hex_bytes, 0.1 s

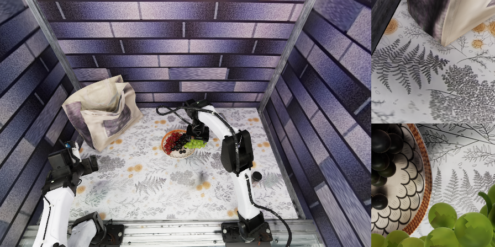R 68 753 527, 1 100 1, 99 -1 -15, 66. L -446 720 383, -24 68 70, 94 0 33, 94. Camera 870, 1 76 65, 100 -1 0

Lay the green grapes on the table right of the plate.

85B8A380E7F57F280359B800800800800800800000
